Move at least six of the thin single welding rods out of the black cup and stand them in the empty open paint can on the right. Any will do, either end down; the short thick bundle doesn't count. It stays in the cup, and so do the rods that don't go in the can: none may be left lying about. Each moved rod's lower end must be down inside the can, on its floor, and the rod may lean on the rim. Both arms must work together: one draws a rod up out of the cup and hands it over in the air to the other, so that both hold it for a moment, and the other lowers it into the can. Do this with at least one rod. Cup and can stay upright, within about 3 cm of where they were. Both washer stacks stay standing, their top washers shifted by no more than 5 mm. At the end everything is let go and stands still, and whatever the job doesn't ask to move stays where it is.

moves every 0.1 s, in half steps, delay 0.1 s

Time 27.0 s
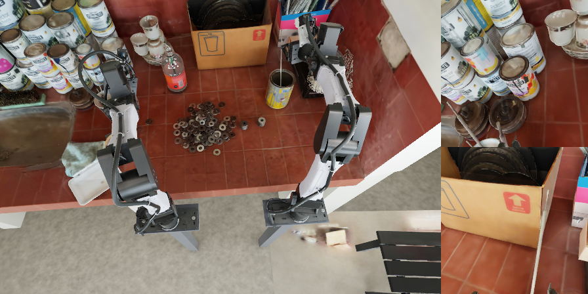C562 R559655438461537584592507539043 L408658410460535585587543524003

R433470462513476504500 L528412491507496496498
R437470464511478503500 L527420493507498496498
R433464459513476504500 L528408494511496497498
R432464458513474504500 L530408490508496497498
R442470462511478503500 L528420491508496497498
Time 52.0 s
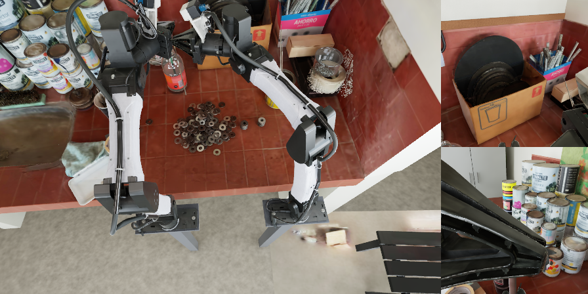C562 R465616397403504524524501597003 L468604399545511588589500454002

R503498503
R507500510 L496498487501502501533
R510500518 L490496476501502501532
R531502534500506500498 L473500459500500500519
R554506548503510500498 L453506448499496501500
R574506548503516500498 L442520457497492503500
R579508539501518499498 L440530469496490504500
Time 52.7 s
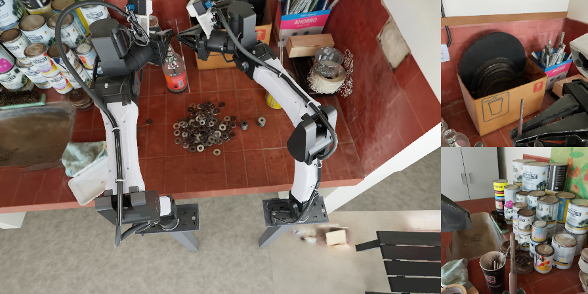C562 R470617403405504530530503595003 L463605392543512589590499457033

R579510525500518497498 L443538481493490504500
R586490515504518499498 L439546491490490504500
R591480511507520501498 L438548492490488504500
R593482511507522501498 L435548492492488506500
R565488502506516500498 L458532495496492504500
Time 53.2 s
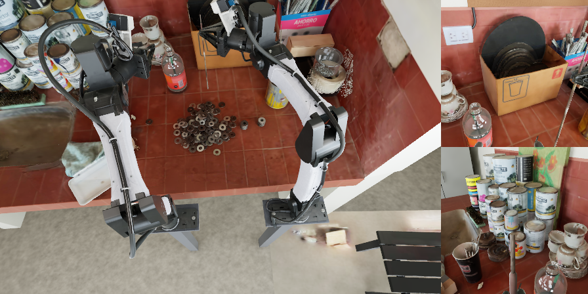C562 R486620412410507544544505590003 L449613388534518592594497466033

R564492507504516499498 L458530495496492504500
R569496509504518499498 L449536492493490504500
R588496516504522499498 L435542492493486504500
R567490507506516500498 L455532495496492504500
R565488505507516499498 L456532496494492506500
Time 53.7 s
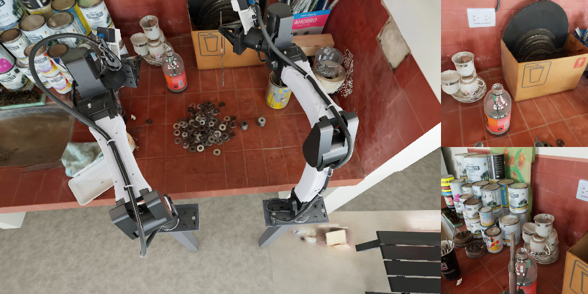C562 R500621417418508556557505582003 L438621387525524594597496476033

R569492507504518499498 L448534493494490506500
R585494514504522499498 L435544492492486506500
R564492507504516499498 L453536496493490504500
R562494505504516499498 L453536496493492504500
R567494507506518497498 L443542498492490503500
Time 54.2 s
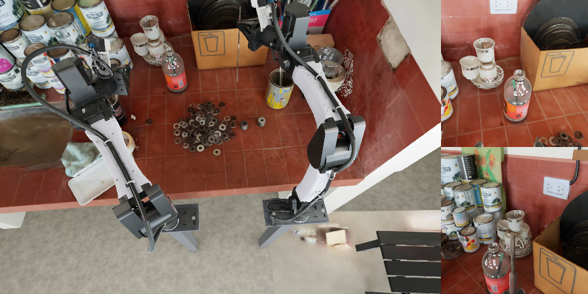C562 R513622422426508567567505574003 L428628385516528595599497484033

R585496514504522496498 L428554496489486503500
R562492505506516497498 L449544500490490501500
R564492504506516497498 L448546502490490501500
R568496505504518496498 L439548499489488503500
R584494512504522496498 L424558498486484503500
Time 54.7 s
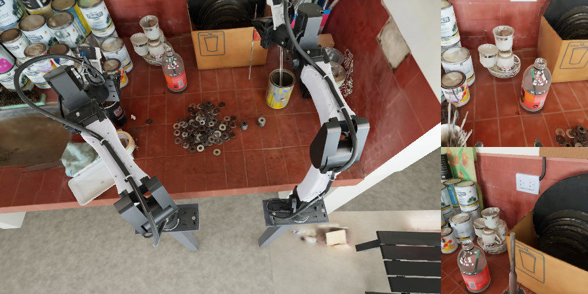C562 R527623427436509576577506564003 L418634384508533594600498493033

R561492504504516496498 L443548500489488503500
R561494504504516496498 L442548499489488503500
R567496507504518496498 L434548496490486504500
R584498515503522497498 L419558496487482504500
R561498509503516497498 L436548499489486503500
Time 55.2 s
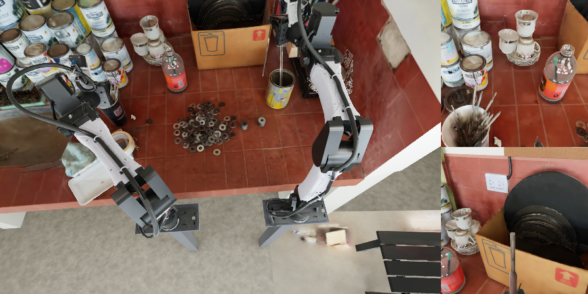C562 R539623431446510583584505554003 L409641382501538593600498500033

R552500510501514496498 L442542499490488504500
R547500510501512496498 L446536498493488504500
R552500512501512496498 L443538498493488504500
R548500514501512496498 L449538498492488503500
R538500512501510496498 L455534498492490503500
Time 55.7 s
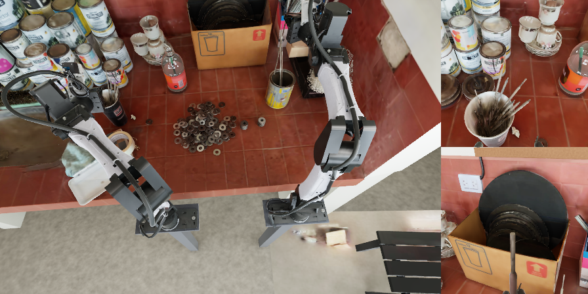C562 R551623434456510589590505543003 L399648382493543590600499508033

R527498510501506496498 L463526500494492503500
R523496508503504497498 L466522500494494503500
R521494507503504497498 L467522499494494503500
R521496507 L467522499494494503500
R523494505503504497498 L467520499497494503500
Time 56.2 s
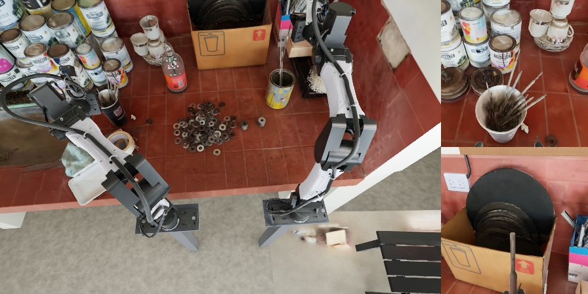C562 R557624436462511592592505538003 L395652381489545589599499512033

R523494505503504497498 L467520499497494503500
R520492506504504496498 L470522499496494501500
R514492506 L477522500496494501500
R509492503 L480518500496496501500
R507490501 L482516502
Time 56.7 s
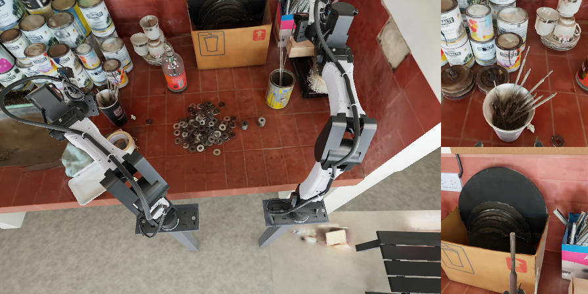C562 R560625437465511593594505535003 L392653381487546588599500515033

R506488500 L483512500
R506488500 L483512500
R504492501 L486508500
R500496500 L490502501
L496498501
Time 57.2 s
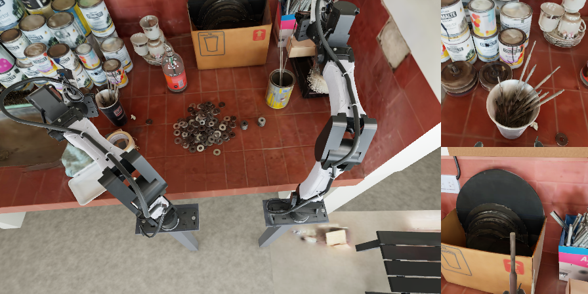C562 R561624437466511593594504534003 L390655381486547587599500516033

L496496501
L497496500
L499496501
L499496501
L501496501
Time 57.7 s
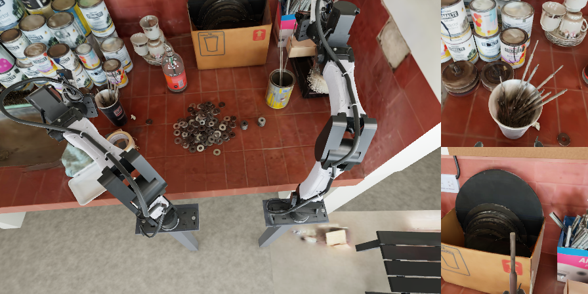C562 R561624437466510593594503534003 L390655381486547587599501516033

L501496501
L501496501
L500496500
L500496500
R499510501497498500498 L501498510504504501494
R499520504494498500498 L500502520509508503494
R499542510489500500498 L505512538516516501500
R499564513486500500498 L513528552521524498500
R499584516482500499498 L520546562523530494500
R497602517476498499498 L529556568523534489500
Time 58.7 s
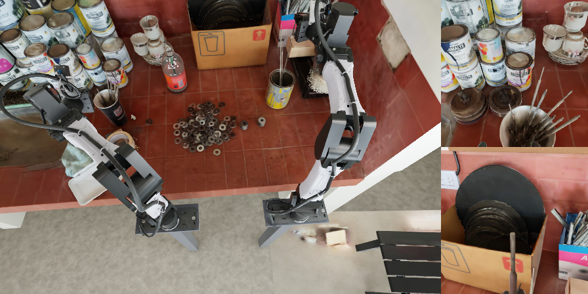C562 R561627439465513593594503535003 L386652387486533593599510511028

R497612520476498499498 L534556570523538489500
R497616517475498497498 L536554569523538489500
R494616514473498499498 L536552566521538487500
R493612513476498499498 L536554566520538486500
R493612510476498499498 L536554563515536484500
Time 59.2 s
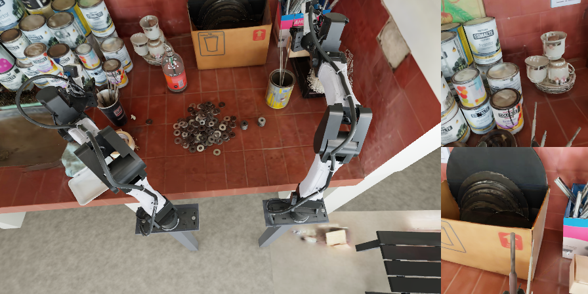C562 R561642442464522591593506535003 L386656402502513599598517496028

R492608509476498499498 L534548559511532483500
R492586506482498499498 L531530545506524486500
R492574503482498499498 L527506541503518489500
R492566500484498499498 L523492539503512491500
R489564500484498499498 L520492539503510494500
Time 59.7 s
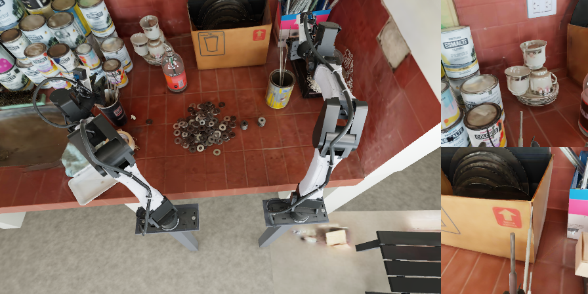C562 R561656445464531588593509535003 L389665412518502598597515482028

R490560499484498499498 L519500535501508493500
R491558497486500500498 L514504528500506494500
R490548496489500500498 L511502520500504494500
R491546494489500500498 L510500521
R491548494487500499498 L510498524
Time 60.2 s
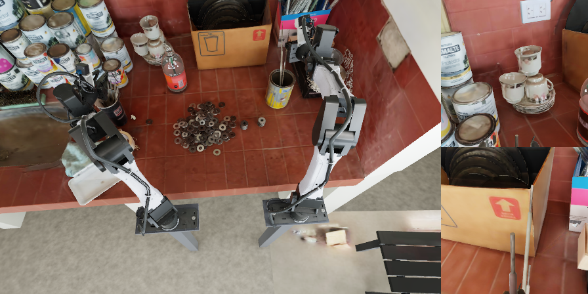C562 R562661446464535587593510535003 L391664418522500597596515478028

R493552496487500499498 L512498525
R491554497487500499498 L512500525
R493550496487500499498 L507502521
R493544493489500500498 L504504516497500494500
R493538493490500499498 L503504511497498494500
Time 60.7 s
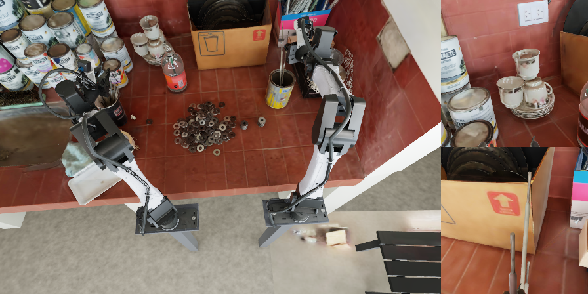C562 R562663447464536586593511535003 L392663420524499597596516477028

R493538493490500499498 L503504508497498494500
R493536493490500499498 L504504510497500494500
R493538493490500499498 L504504510497500494500
R496534493492500500498 L504504507497500494500
R494524494493500499498 L501504504
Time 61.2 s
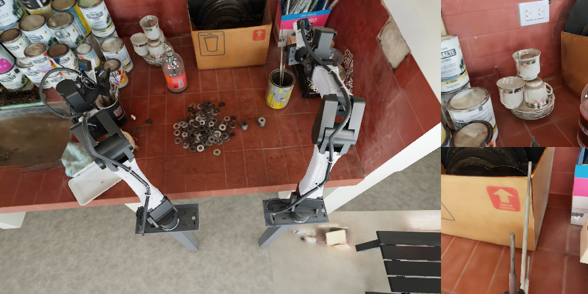C562 R562666446464538585593511535003 L392663421523500597596515477028

R494512497 L500504503
R496502499
hold
hold
hold
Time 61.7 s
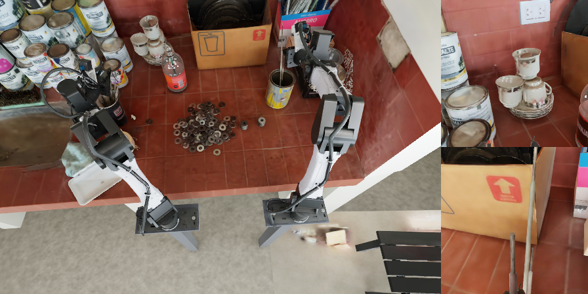C562 R561668446464540584593511535003 L392664422523500597597513477028

R500498500500502500540 L500498500500500500472
R500498500500500500540 L500500500500500500472
R500498500501500501525 L500498500501500501492
hold
hold
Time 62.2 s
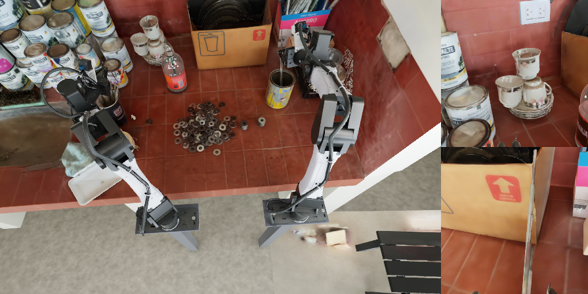C562 R561668446464541584593511534043 L392664422523500597597513477003

R500496500
R500494500
R503490494
R507484487
R511472472 L501494499
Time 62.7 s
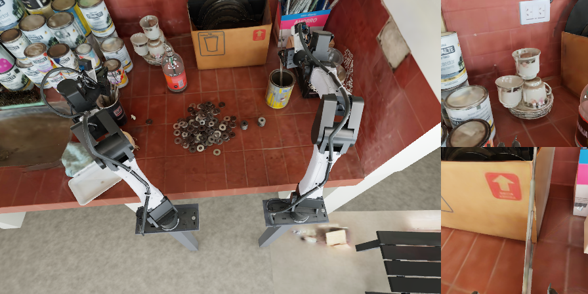C562 R561669445464541584593512534043 L393664422523500597597513477003

R514454457 L503488497503500500498
R504434448506496503500 L506470497
R495420445509492503500 L507454499506502500498
R467426445511484506500 L513428504
R444438445510478507500 L520406508506502500498
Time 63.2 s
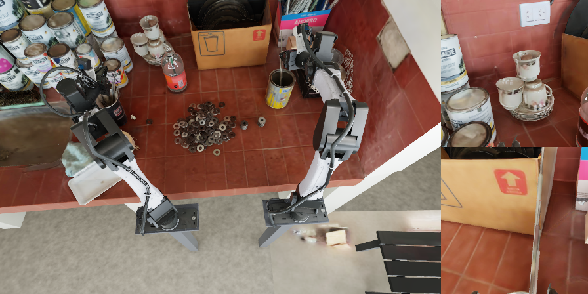C562 R561666440464542583593513534043 L392663422523499597597513477003

R427450448509476508500 L527388510507502501498
R415450450510472510500 L530370510509500503498
R432456458509478508500 L525388503510500504498
R436450459509478511500 L524388501510498504498
R432448458509478511500 L523392503506498503498
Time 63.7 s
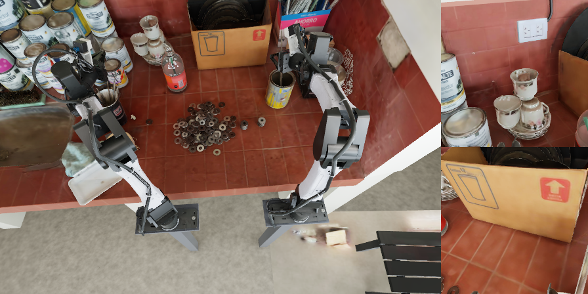C562 R549660431451538579587515547043 L395649427524499597596512476003

R440452464509482511500 L520406500506498503498
R436448459509480511500 L523392500509500506498
R432448455509478511500 L523388500507500504498
R443454461507482510500 L521400498509500506498
R437452458509480511500 L521406493509500506498
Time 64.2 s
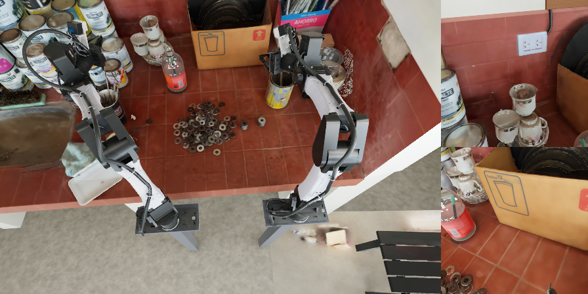C562 R537655426441533573580518557043 L398635430524499597596511476003

R433450457509480511500 L517416489
R443456461507482510500 L514426486
R439452457506480511500 L508434463507502501498
R436450454507480513500 L502450441
R445456459507482510500 L505454441
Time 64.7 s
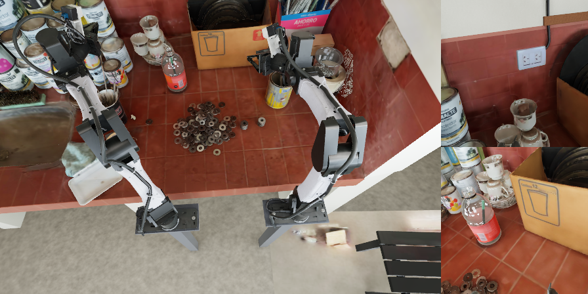C562 R525651421432529568573519566043 L399625431524498597596513476003

R446454458506482511500 L504460417503506497498
R445454457506480511500 L506478405501510493498
R446456458506482511500 L506492411500512492498
R439452454509480511500 L533492421500514492498
R433448451507478513500 L562492426500516492498
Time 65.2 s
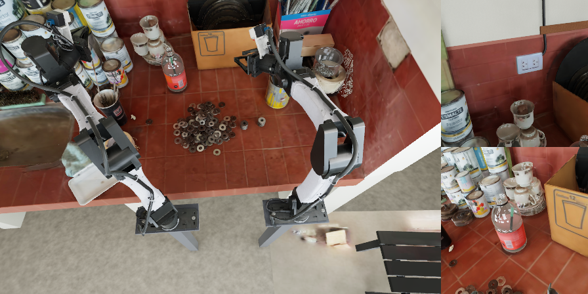C562 R513647415424524560564521574043 L397620418525494597596512475003

R447456457504482510500 L560490442499514493498
R453456459504482510500 L573486454500512494498
R454450461507482510500 L586490464500512494498
R447446459509482511500 L595496470500512492498
R443442458510480513500 L599494471501512493498
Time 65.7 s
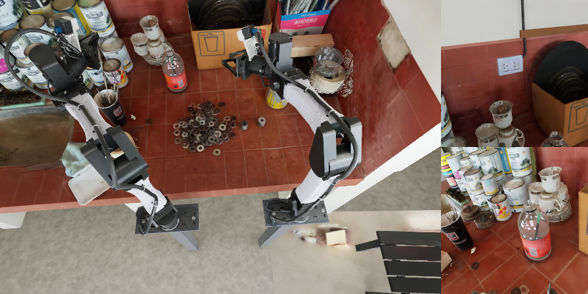C562 R502645410417520552555522580043 L409620410532493594594510468003

R445440459510480513500 L595494470500508492498
R447442462509482511500 L587496471500506492498
R446442464509480511500 L586494472500504492498
R443438466509480511500 L585496474501504490498
R443444469509480511500 L582498474501504490498
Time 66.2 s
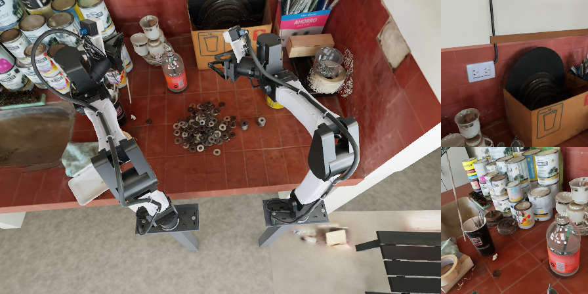C562 R491640403411514542545522587043 L428618407540491591592507461003

R442452471506482511500 L580500473500504492498
R442456471506482511500 L579502474500504492498
R443456472504482510500 L576500474500502492498
R445456476504484510500 L578502475500502492498
R446458483504486510500 L576502474500502492498
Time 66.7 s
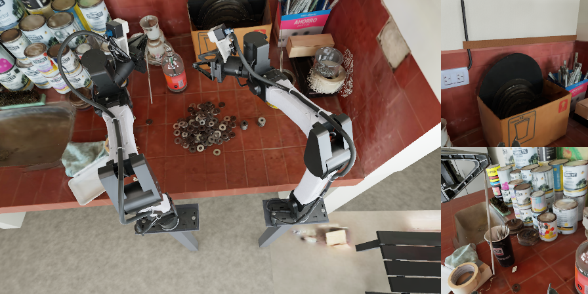C562 R479635397406509533534521592043 L447617405545488588589505455003

R449462486504488510500 L569506475500500492498
R466468492504492507500 L539506480499498493498
R473470499503496506500 L530506481497496494498
R475470503503498506500 L530508481497496494498
R473470504 L535510479
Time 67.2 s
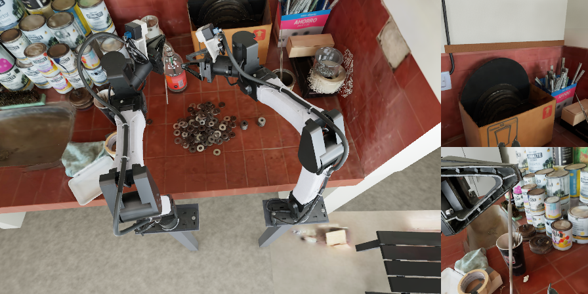C562 R471633395404506527528521594043 L459617402547485587588503452003

R475474506 L528510480
R480474509 L521512484
R486474509 L515514484
R486476509 L513516484
R486476509 L513514484
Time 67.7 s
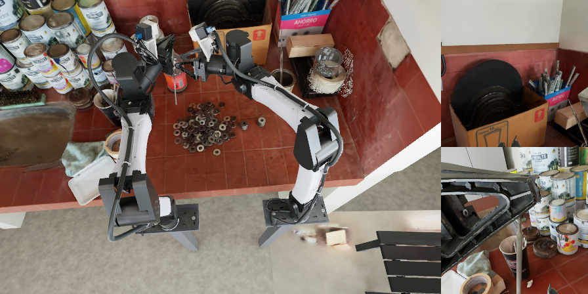C562 R467633395403506525526521594043 L465616401547485587588502452003

R486478509 L514514483
R486478509 L514514483
R489478509 L508514483
R493476507 L504516484
R496476507 L500516486
